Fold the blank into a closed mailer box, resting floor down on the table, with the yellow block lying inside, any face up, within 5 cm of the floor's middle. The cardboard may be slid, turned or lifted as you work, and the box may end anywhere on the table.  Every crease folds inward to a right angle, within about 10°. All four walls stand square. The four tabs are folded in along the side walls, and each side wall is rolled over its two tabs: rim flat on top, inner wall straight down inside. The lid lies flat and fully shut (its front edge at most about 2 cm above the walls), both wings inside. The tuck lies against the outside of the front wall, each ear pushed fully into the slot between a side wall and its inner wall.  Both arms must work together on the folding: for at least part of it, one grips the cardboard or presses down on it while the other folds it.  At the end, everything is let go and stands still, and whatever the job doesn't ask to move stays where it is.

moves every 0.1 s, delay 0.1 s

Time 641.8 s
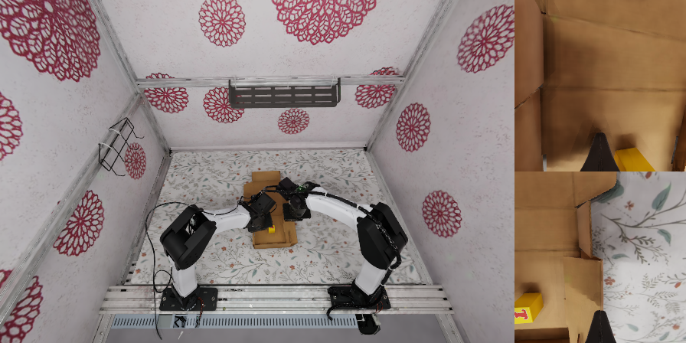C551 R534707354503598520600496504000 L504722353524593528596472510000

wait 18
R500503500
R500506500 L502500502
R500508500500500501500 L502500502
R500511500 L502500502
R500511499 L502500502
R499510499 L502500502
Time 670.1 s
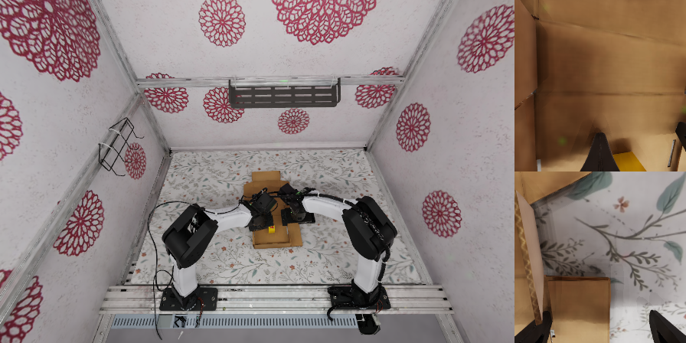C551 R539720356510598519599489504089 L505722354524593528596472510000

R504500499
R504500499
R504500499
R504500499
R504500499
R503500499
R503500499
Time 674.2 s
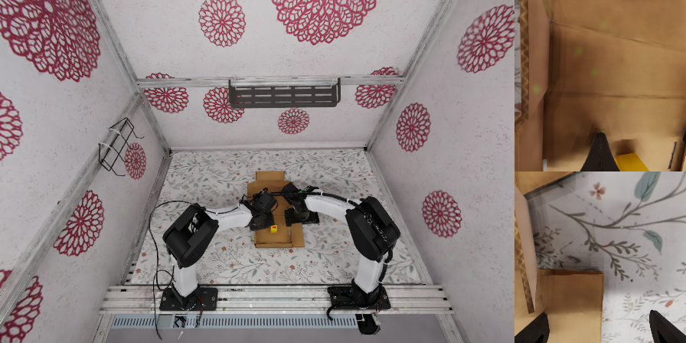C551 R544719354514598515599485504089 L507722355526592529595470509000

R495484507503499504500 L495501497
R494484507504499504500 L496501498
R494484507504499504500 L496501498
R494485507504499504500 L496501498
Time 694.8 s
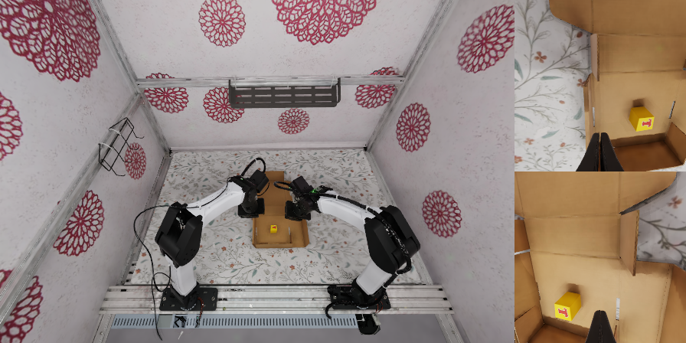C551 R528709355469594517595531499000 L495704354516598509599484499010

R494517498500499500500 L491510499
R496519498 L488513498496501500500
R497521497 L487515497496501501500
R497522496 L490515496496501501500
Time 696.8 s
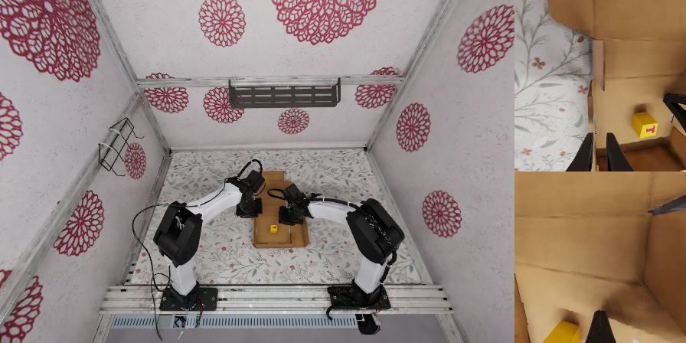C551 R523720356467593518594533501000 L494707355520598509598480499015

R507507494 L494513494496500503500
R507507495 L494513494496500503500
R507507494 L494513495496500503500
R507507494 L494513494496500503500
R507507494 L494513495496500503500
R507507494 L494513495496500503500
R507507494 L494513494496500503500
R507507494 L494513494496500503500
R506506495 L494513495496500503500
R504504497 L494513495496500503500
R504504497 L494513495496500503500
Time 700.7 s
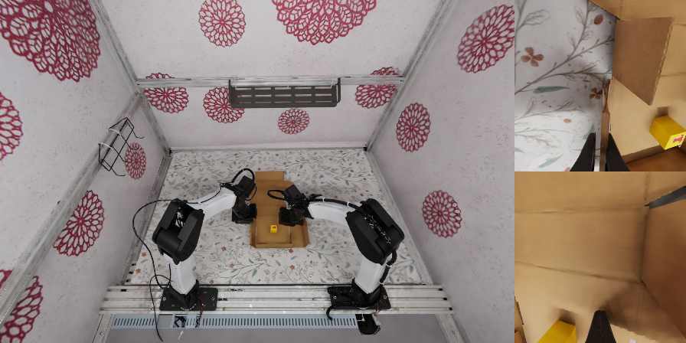C551 R523721355468593517595533501000 L490716353530596501596470501011

L502487504504501488500
L503487504504501488500
L503487504505501488500
L502487504505501488500
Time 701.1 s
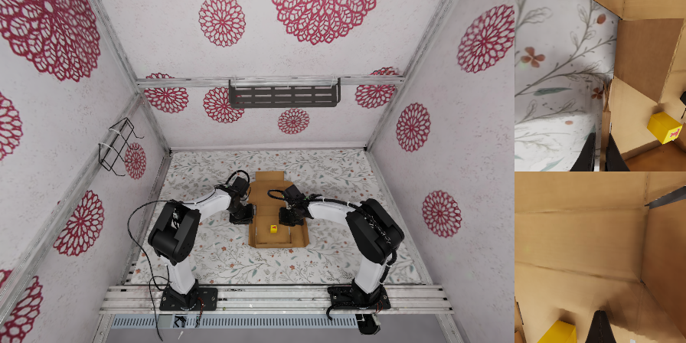C551 R523721355468593517595533501000 L489717353538592500592462502011

L502487504505501488500
L502487504504501489500
L503488504504501489500
L503488504505501488500
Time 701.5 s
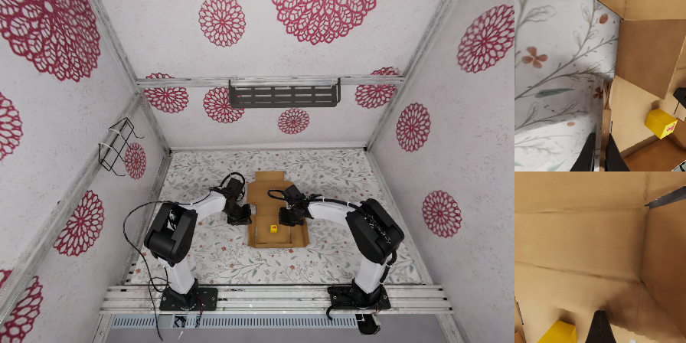C551 R523721355468593517595533501000 L488717353546589501589454503011

L502488504505501488500
L502488504505501488500
L502488504504501489500
L502488504505501489500
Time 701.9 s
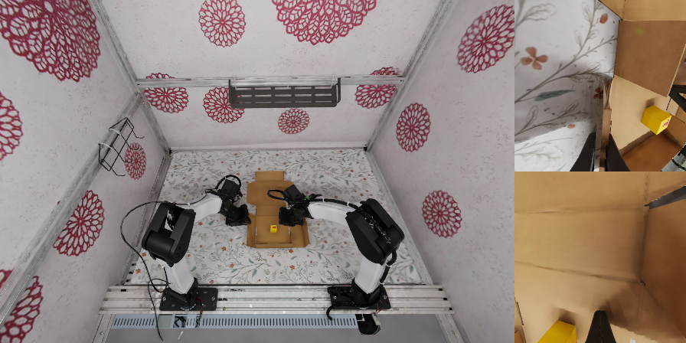C551 R523721355468593517595532501000 L488717353555584501584445503011

L501489504505501489500
L502488504505501491500
L502488504505501494500
L503487504505501496500
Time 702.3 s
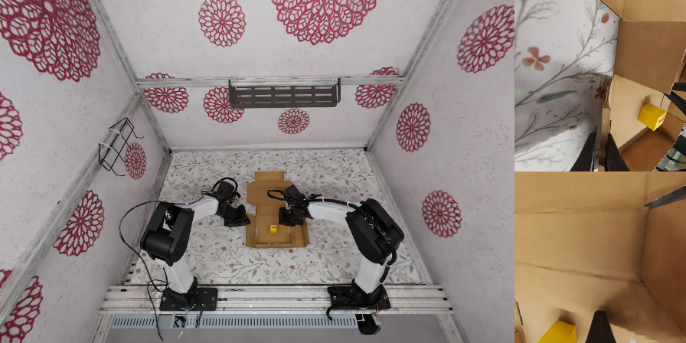C551 R523721355468593517595532501000 L487718353561579501579439503011

L503488504504501497500
L503487504504501497500
L504487504504501497500
L504487504504501497500
L503487504504501497500
L503488504504501497500
L504487504504501497500
L504487504504501497500
L503488504504501497500
L503488504504501497500
L503488504504501497500
L504488504504501497500
L504488504504500497500
L504488504504500497500
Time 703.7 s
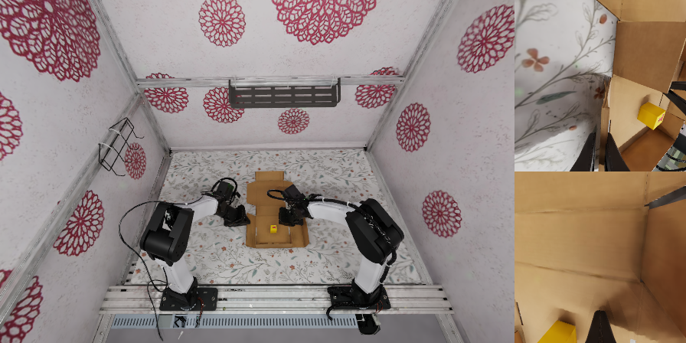C551 R523721355468593517595532501000 L487717353562579501579438502011

L503489504503500497500
L503490503503500497500
L503490503503500498500
L503491503503500498500
L503491503503500498500
L503491502503500498500
L503491502503500498500
L503491502503500498500
L503491503502500498500
L503491503502500498500
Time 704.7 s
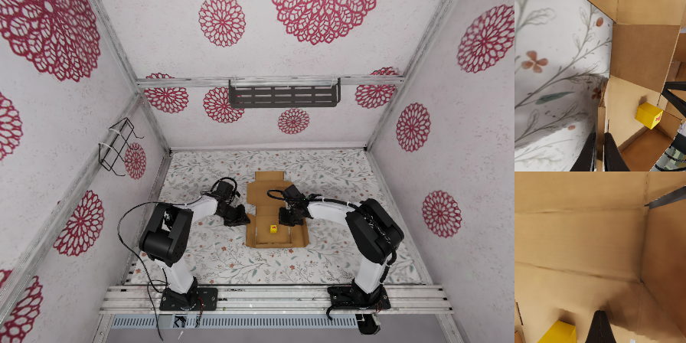C551 R523721355468593517595532501000 L487717353562578502578438502011

L503492502
L503492502
L503492502
L503493502
L503493502
L503493502
L503493502
L503493502
L503494502
L503495502
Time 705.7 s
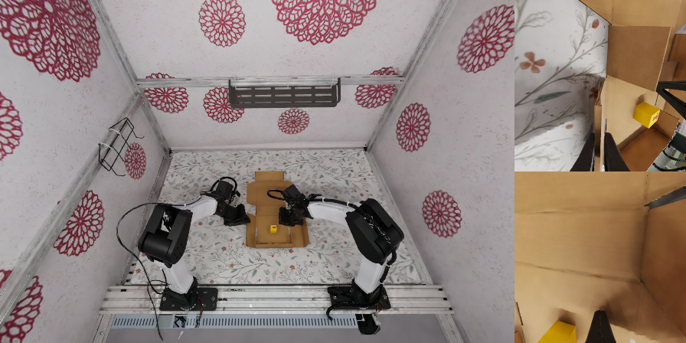C551 R523721355468593517595532501000 L488716353563578503578437501011

L502496501
L502496502
L502497501
L502497501
L502497502
L502497501
L502497502
L501497502501501500500
L500497502501500502500
L499497502501500503500
L498498502501500505500
L497498502501500506500
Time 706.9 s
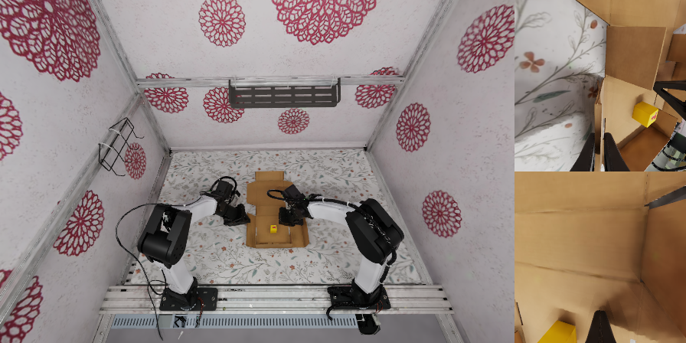C551 R523721355468593517595532501000 L488715353562578503578438501011

L497499503501500507500
L497498503501500506500
L498499502501501505500
L499499501501501503500
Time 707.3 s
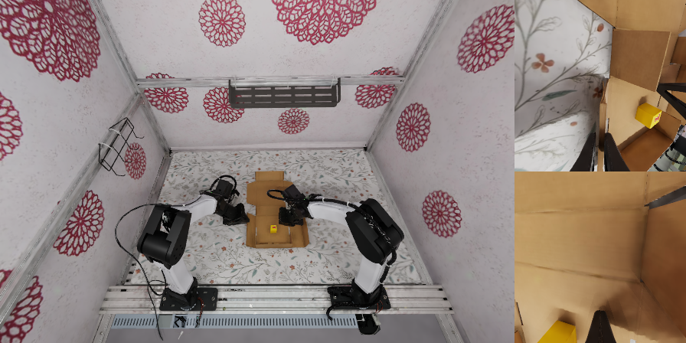C551 R523721355468593517595532501000 L486715354559580504580440502011

L500499501501501503500
L501499502501501503500
L501499502501501503500
L502499502502501502500
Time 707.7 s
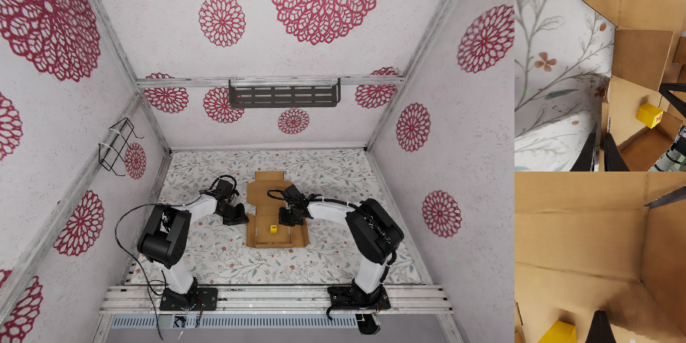C551 R523721355468593517595532501000 L486715354559581503581441502011

L502500502
L502500502
L502500502
L502500502
L502500502
L502500502
L501500503
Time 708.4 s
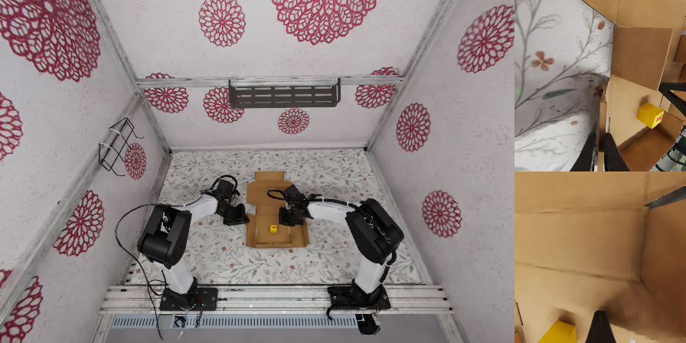C551 R523721355468593517595532501000 L487716353558581503581442501011

L500499503
L500499503
L500499502
L500499502
L500499502
L500499502
L500499502
L500499502
L500499502
L501499502
L501499502
hold
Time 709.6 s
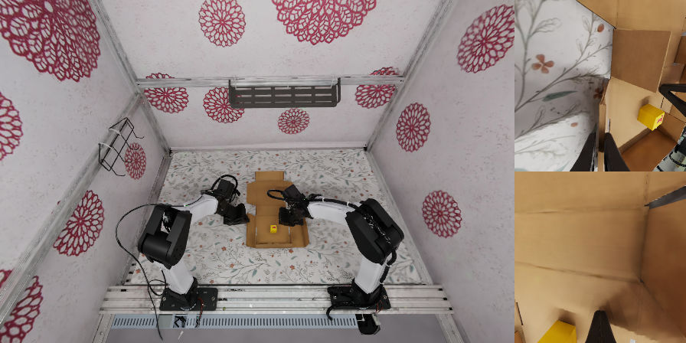C551 R523721355468593517595532501000 L487715354558582504582442501011

hold
hold
L500500500499500500495
L500500500499500500495
L500501499499500501495
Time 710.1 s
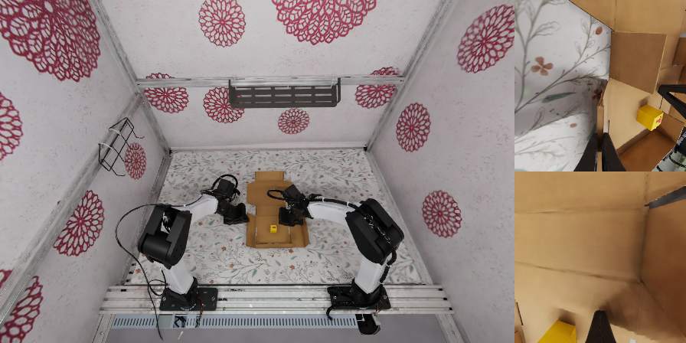C551 R523721355468593517595532501000 L487715354558582505582442500006

L500501499499500500495
L500501499499500500495
hold
L500501499499500500507
hold
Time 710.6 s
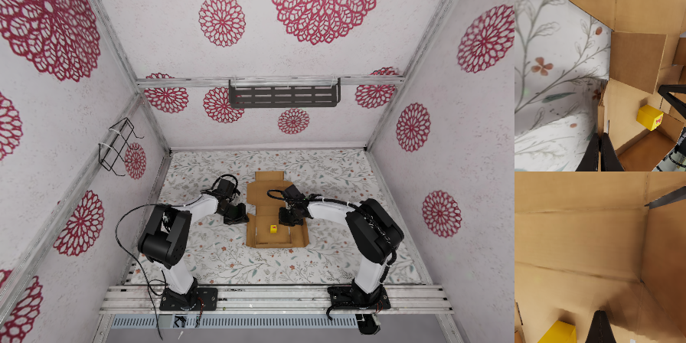C551 R523721355468593517595532501000 L487715354557582505582442500005

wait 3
L500500499
L501500499
L502499499
L502499499
L503499499
L503498499
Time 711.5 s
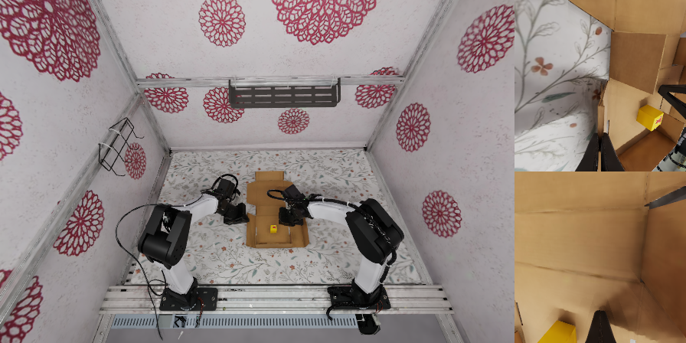C551 R523721355468593517595532501000 L487715354557582505582443500005

L504498499
L504498499
L505497499
L505497499
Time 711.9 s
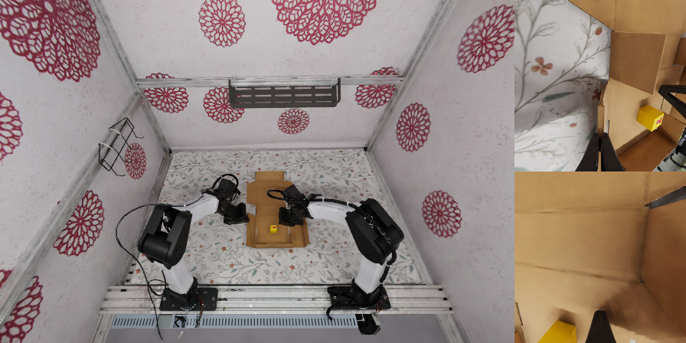C551 R523721355468593517595532501000 L487715354556583505583444500005

L506497499
L506496499
L507496499
L507496499
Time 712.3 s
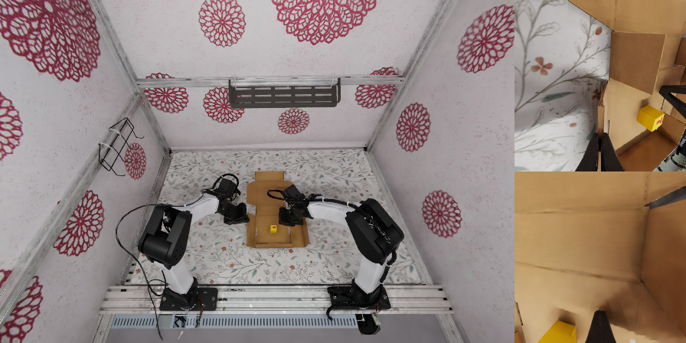C551 R523721355468593517595532501000 L487715354556583505583444500005

L508496499
L508495499
L508495499
L508495499499501497500
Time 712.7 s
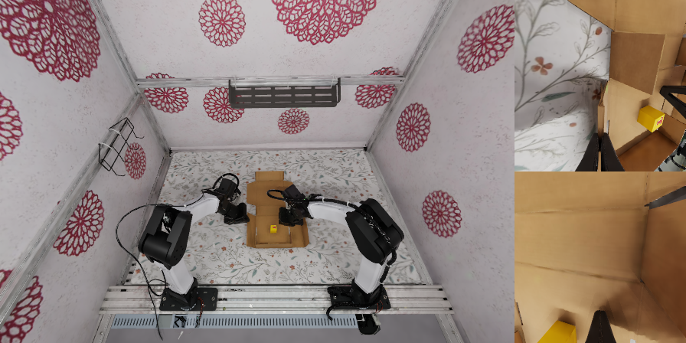C551 R523721355468593517595532501000 L487715354555583505584445500005

L508496499499501497500
L508496499499501497500
L508496499500501496500
L508496499500501496500
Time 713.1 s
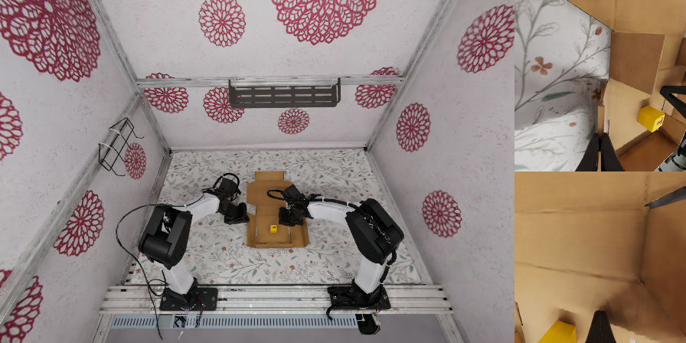C551 R523721355468593517595532501000 L487715354554584505584446501005

L508496499499501496500
L508496499500501496500
L508496499500501496500
L508496499500501496500
L508496499499501496500
L508496499499501496500
L508496499500501496500
L508496499500501496500
L508496499500501496500
L508496499500501496500
L508496499500501496500
L508496499500501496500
L509495500500501496500
L510495500500501497500
L511495500500501497500
L511495500500501497500
L510495500500501497500
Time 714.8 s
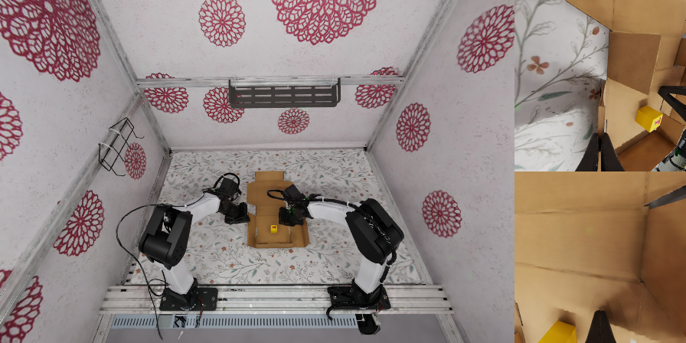C551 R523721356469593517595532501000 L488714354555584504584445502005

L508496500500501497500
L508497500500501497500
L507497500501502497500
L507497499501502497500
L507497499501502497500
L507497500501502497500
L507497500501502497500
L507497500501502497500
L507497500501502497500
L507497500501502497500
L507497500501502497500
L507497500501502497500
L506497500
L506497500
L506498500
L506498500
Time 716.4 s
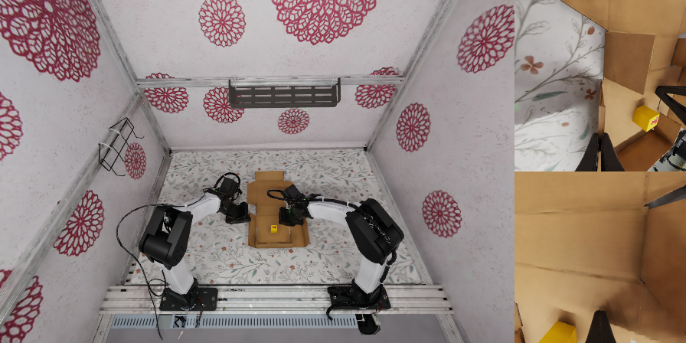C551 R523721356469593517595531501000 L489714354555583504583444502006

L506498500
L505498500
L505498500
L505498500
L505498500
L505498500
L505499499
L505499500
L504499500
L504499500
L504499500
L504499500
L504499500
L504499500
L504499500
L504499499
L504499500
L504499500
L504499500501501499508
L504499500
L504499500
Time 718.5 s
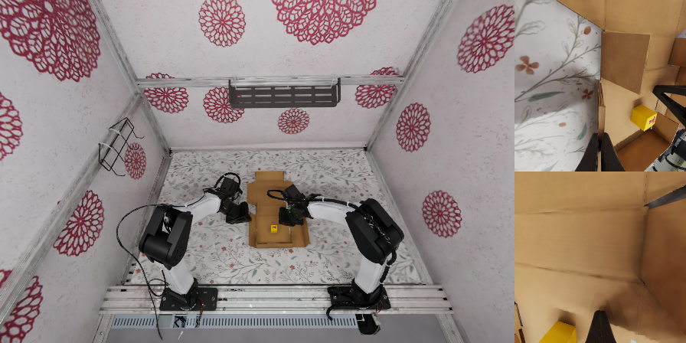C551 R523721356469594517595531501000 L489713354556583504583444502006

L503500499
L503500500
L503500500
L503500500
L503500500
L503500500
L503500500
L503500500
L503500499
L503500499
L503500500
L503500499
L503500500
L503500500
L503500500
L503500499
L503500499
L503500500501501498500
L503500500501501496500
L503500500501501494500
L503500499501501492500
L502501499501501491500
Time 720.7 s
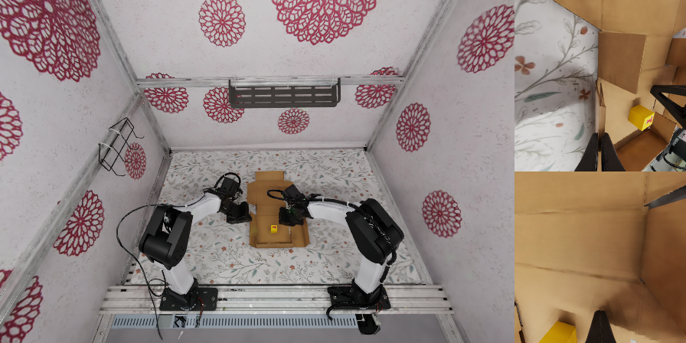C551 R523721356469594517595531501000 L490713354558582504582442502006

L501501499501501491500
L501501499501501491500
L501501499501502491500
L501501499501502491508
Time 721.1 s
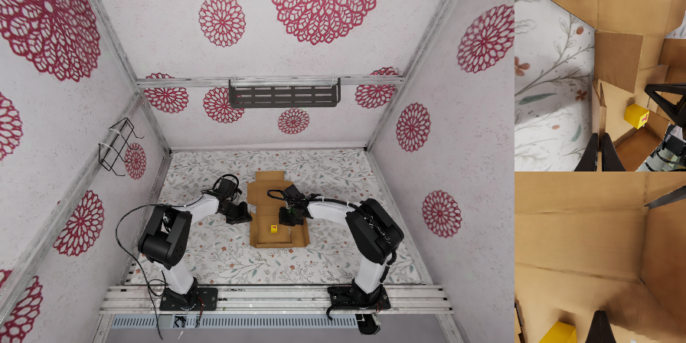C551 R524721356469594517595531501000 L490713355563578504578437503007

L502501499501502491500
L502501499501502491500
L501502499501501491500
L500502499501501493500
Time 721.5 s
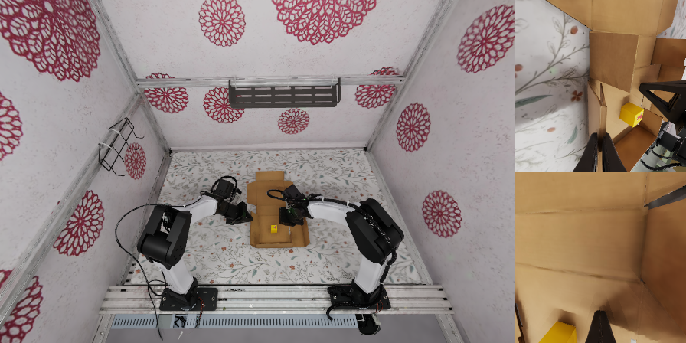C551 R524721356469594517595531501000 L491712355568573504573432502008

L500502499501501495500
L500503499501501497500
L499503499
L499503499
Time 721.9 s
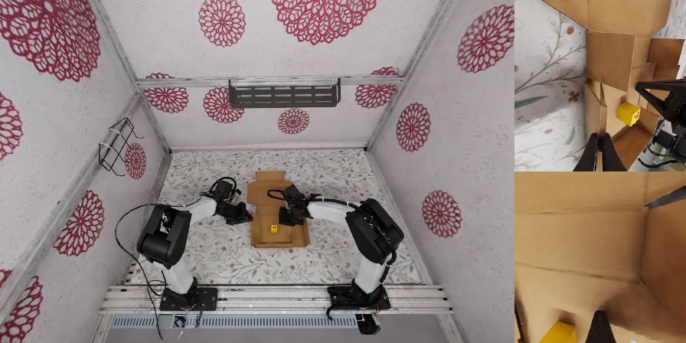C551 R524721356469594517595531501000 L491712355570571505571430502008

L499503499
L499503499
L499503499
L498503499
L498503499
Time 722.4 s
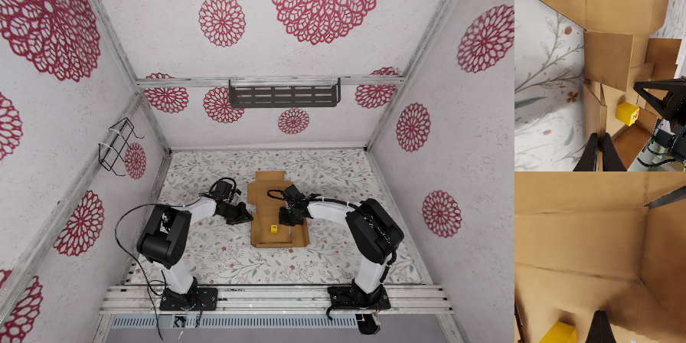C551 R524721356469594517595531501000 L491712355571570505570429502008

L498503499
L498503499
L498503499
L498503499
L498503499
L498503499
L498503499
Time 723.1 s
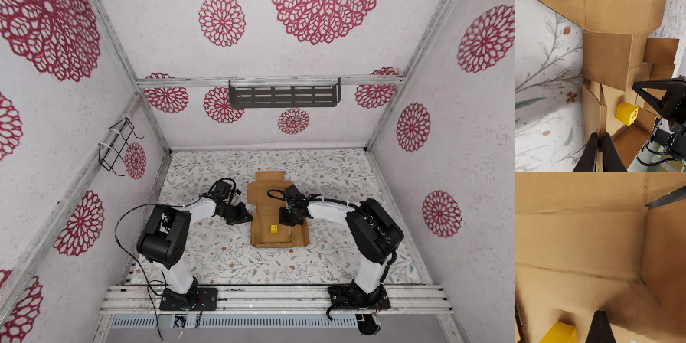C551 R524721356469594517595531501000 L491712355572569505569428501008

R499500499 L498502500500500498514
R500500500500500500500 L499500501500500495500
L496502501499498495496
L491506501497497496488
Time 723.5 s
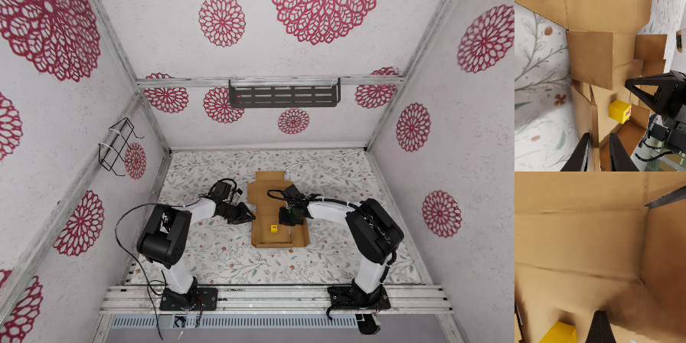C551 R524721356469594517595531501000 L493711354577564504564423496018

L489507501496496497494
L487508503496495497500
L487509502496495498500
L487510502496495498500
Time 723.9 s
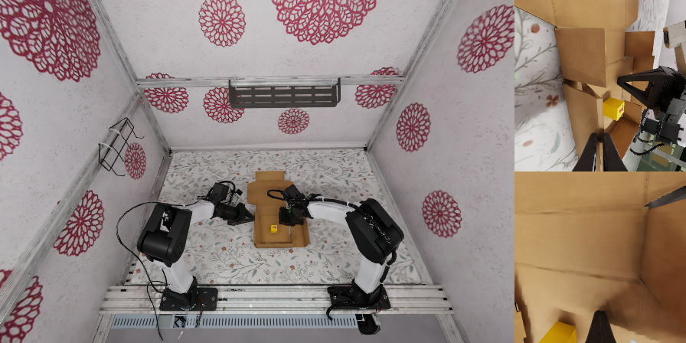C551 R524721356469594517595531501000 L493710354582557503557418495009

L486510503495495499500
L487510503495495499500
L487510503495494500500
L487510502495495500500
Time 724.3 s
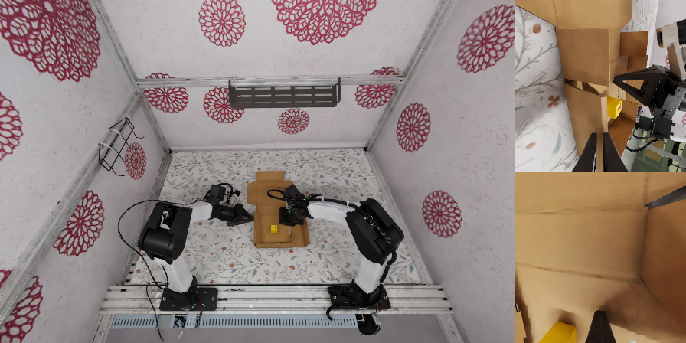C551 R524721356469594517595531501000 L492710354586551503551414495009

L487510502495495500500
L487511503495494500500
L487511502495494501500
L487511502495495501500
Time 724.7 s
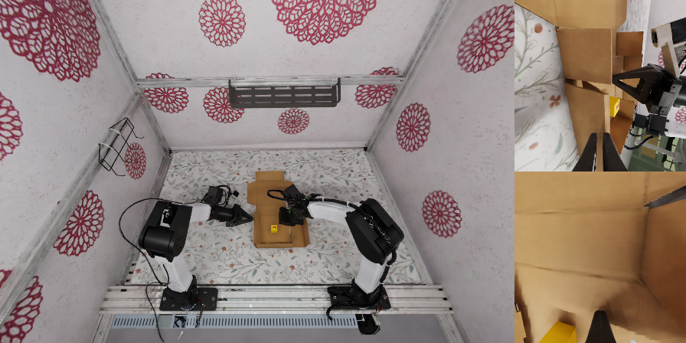C551 R524721356469594517595531501000 L491711354589546503546411495009

L487511504495495501500
L487512503494495501500
L488512502494495501500
L488512501494495502500
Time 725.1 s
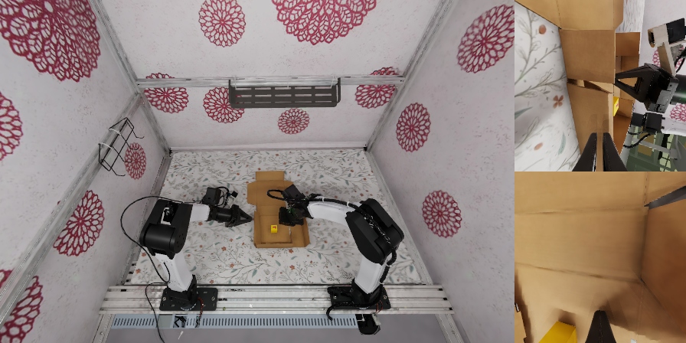C551 R524721356469594517595531501000 L490711354591542502542409494009

L488511502495494502500
L488512502495494502500
L488512502494494503500
L488512503494495503500
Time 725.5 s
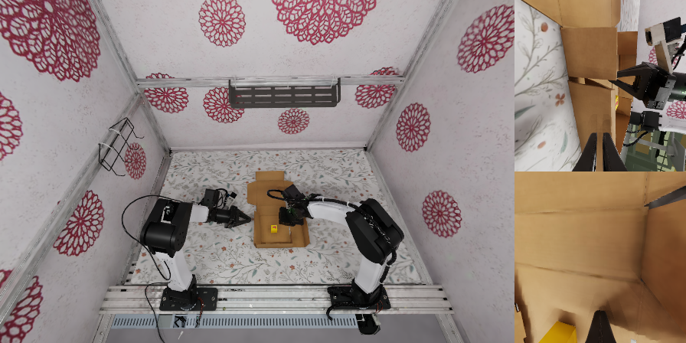C551 R524721356469594517595531501000 L490712354592538503538408494009

L489511503493495504500
L490511503494495504500
L491510503494495505500
L491510504494494505500
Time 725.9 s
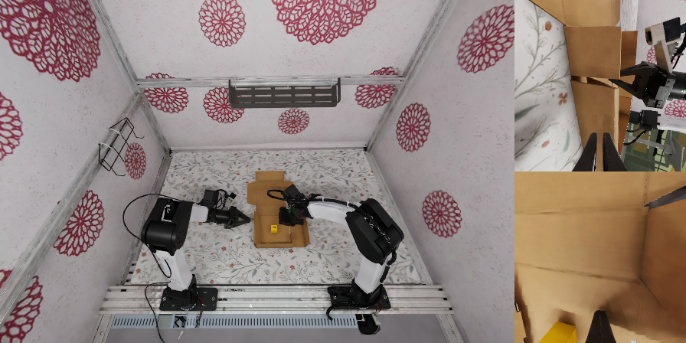C551 R524721356469594517595531501000 L489712353593537502537407494009

L490510503494494505500
L490510503494494506500
L490511502493494506500
L490511503493494506500
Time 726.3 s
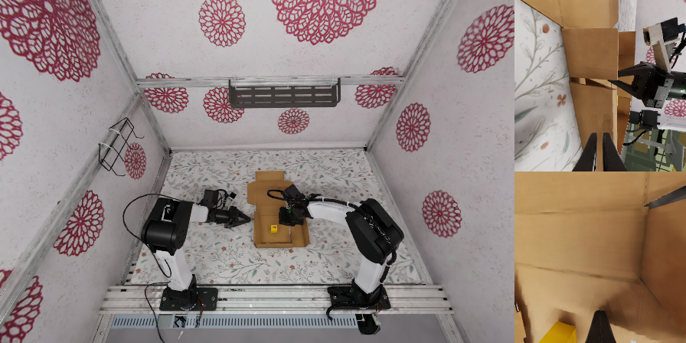C551 R524721356469594517595531501000 L489712354593536503536407493009

L490511503493494506500
L490511502493494506500
L490511502493494506500
L490511502493494506500
L490511502493494506500
L490511503493494506500
L491511502493495506500
L494509501494496505500
L495508500494496504500
L496508501495497504500
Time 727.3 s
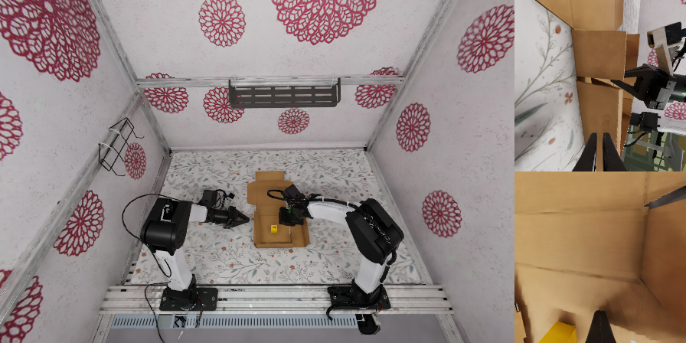C551 R524721356469594517595531501000 L488713354593538504538407496009

L496508501495497504500
L496507501496497504500
L496507502496497504500
L496507502496497504500
L496507502496497504500
L496507502496497504500
L496507502496497504500
L496506502497497504500
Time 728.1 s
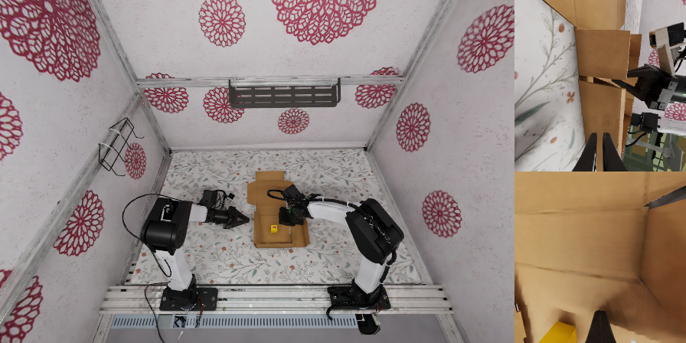C551 R524721356469594517595531501000 L488713354592539504539408498009

L497504502498498503500
L498501502
hold
L500499502
